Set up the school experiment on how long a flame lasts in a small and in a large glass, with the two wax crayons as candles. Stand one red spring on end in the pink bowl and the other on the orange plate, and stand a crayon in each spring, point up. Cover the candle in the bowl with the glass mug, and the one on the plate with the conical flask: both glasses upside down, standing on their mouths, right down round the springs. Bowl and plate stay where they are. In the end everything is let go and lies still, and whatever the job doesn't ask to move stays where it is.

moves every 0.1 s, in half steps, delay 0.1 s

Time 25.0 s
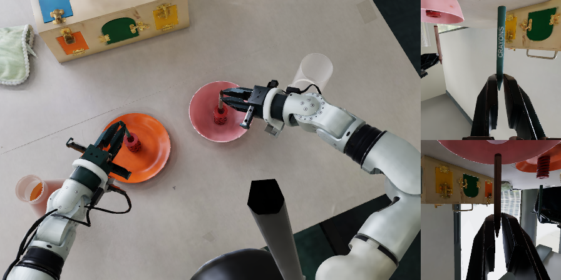C573 R504699329417545533462499407006e572661283 L459695319541522589409503541007e434668234

R500518500 L498516499
R500518500 L498516499
R500520500 L499518497
R500518500 L499518497
R500518500 L499518497
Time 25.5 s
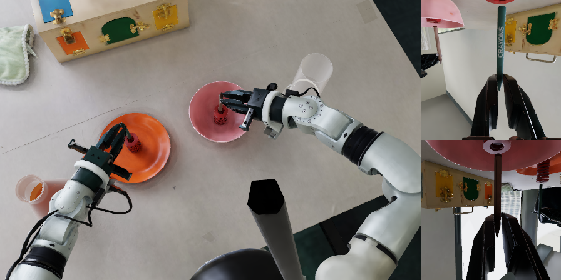C573 R504702329417545533462498408006e572663283 L459698319541522589409503541007e434670235

R500520500e492498504 L498518499e501500509
R500520500e492496506 L498516499e501496509
R503520499 L497520497
R501522498 L499520497
R500518500 L498516499
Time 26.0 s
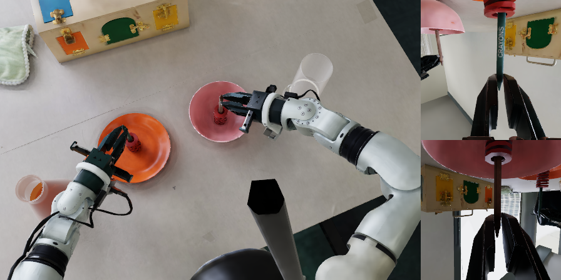C573 R504705329417545533463499407006e571663284 L460701319541522588409502542007e435671236

R501520498 L498518499
R503520499 L496518499
R501518498 L499516497
R500518500 L497518497
R500520500 L499520497
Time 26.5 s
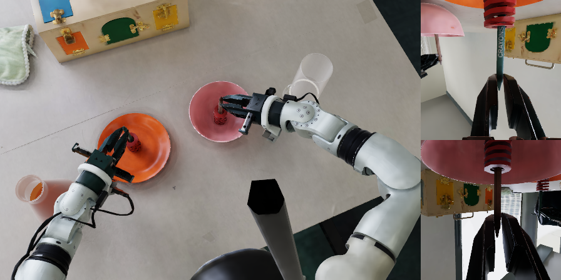C573 R504708329417544533462498408006e570664284 L459704319541521589409503541007e435672237

R501520498 L499518497e503500509
R501520498e492498506 L499518497e503498509
R501520498e489498507 L497522497
R501522498 L494520498
R503522499 L494516498
